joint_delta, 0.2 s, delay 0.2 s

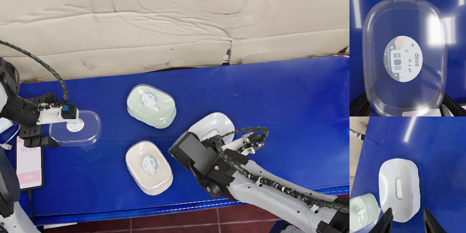R joints 44 76 39 -36 34 110, 246 -140 79, 57 -22 -79, -80 -38 -46, 43. L joints 12 113 82 -64 23 108, 348 259 63, -1 -40 -92, -100 8 -2, 87. Camera -27 -8 932, 40 -4 -92, -10 -100 0

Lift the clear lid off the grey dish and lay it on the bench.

R499504497488516491499 L507513481506500513483
